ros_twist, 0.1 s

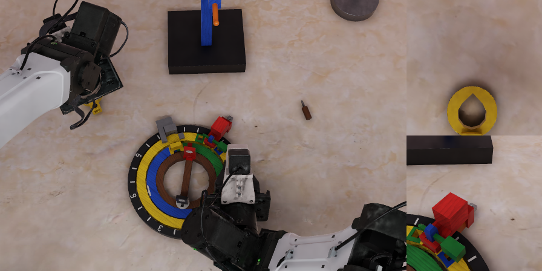R 261 -55 58, 92 1 -38, 2 -100 0, 25. L 413 207 71, 40 18 -90, 47 -88 3, 59. Camera -6 -1 845, 39 0 -92, 0 -100 0

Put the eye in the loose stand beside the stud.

right_twist: {linear: {x: 0.000, y: 0.000, z: 0.000}, angular: {x: 0.00, y: 0.00, z: 0.00}}
right_gripper: {position: 0.025}
left_twist: {linear: {x: 0.007, y: 0.008, z: -0.026}, angular: {x: 0.00, y: 0.00, z: 0.00}}
left_gripper: {position: 0.060}
